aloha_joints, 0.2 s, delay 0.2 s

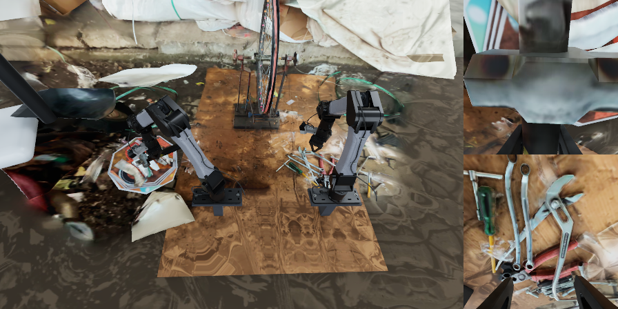R joints -1 106 58 -42 1 -51, 299 -247 130, -1 0 -100, 77 -64 0, 63. L joints 51 127 86 -47 1 -70, 255 572 113, 3 2 -100, 85 53 3, 34. Camera -496 191 1057, 62 0 -78, 0 -100 0
[0.896, 2.208, 1.495, -0.813, 0.025, -1.229, 0.37, -0.009, 1.846, 1.010, -0.730, 0.014, -0.883, 0.69]

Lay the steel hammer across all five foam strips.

[0.979, 2.467, 1.897, -0.987, 0.012, -1.390, 0.00, -0.009, 1.846, 1.010, -0.730, 0.014, -0.883, 0.68]
